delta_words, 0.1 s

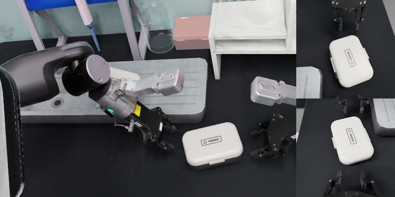R 86 711 406, -69 71 13, 17 -1 99, 41. L -109 712 448, 49 87 -8, -16 0 -99, 41. Camera 760, -17 77 61, 98 22 0

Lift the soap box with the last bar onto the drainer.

R left 19 down 20 tipaway 0 close 1 L right 18 down 19 near 7 tipaway 0 close 1
